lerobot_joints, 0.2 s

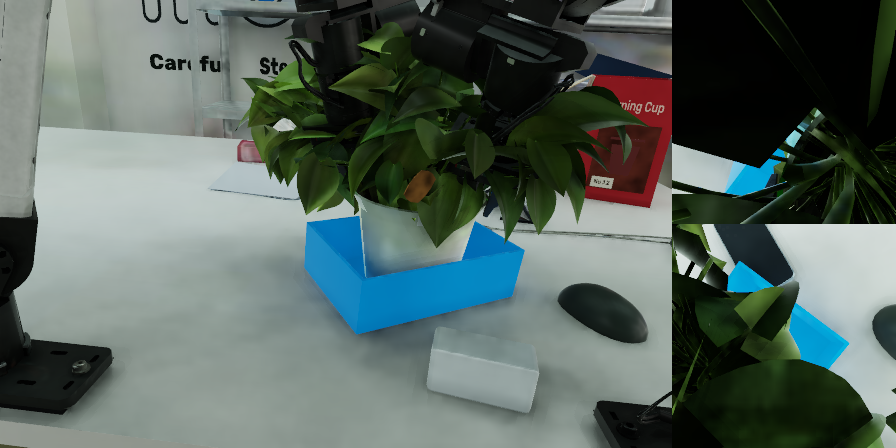R joints 56 73 53 -52 25 74, 207 -135 130, 51 -2 -86, -33 -93 -17, 10. L joints -50 103 86 -56 -1 -30, 261 2 129, 19 -21 -96, -35 -93 14, 11. Camera -296 -18 281, 93 9 -35, 11 -99 4
{"right_j1.pos": 55.7, "right_j2.pos": 72.9, "right_j3.pos": 52.7, "right_j4.pos": -52.3, "right_j5.pos": 25.4, "right_j6.pos": 73.8, "right_grip.pos": 11, "left_j1.pos": -50.0, "left_j2.pos": 103.4, "left_j3.pos": 86.0, "left_j4.pos": -55.7, "left_j5.pos": -0.6, "left_j6.pos": -30.4, "left_grip.pos": 12}

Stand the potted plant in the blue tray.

{"right_j1.pos": 55.6, "right_j2.pos": 72.9, "right_j3.pos": 50.3, "right_j4.pos": -48.5, "right_j5.pos": 26.5, "right_j6.pos": 74.0, "right_grip.pos": 0, "left_j1.pos": -49.4, "left_j2.pos": 101.8, "left_j3.pos": 81.6, "left_j4.pos": -50.9, "left_j5.pos": -1.1, "left_j6.pos": -29.1, "left_grip.pos": 0}
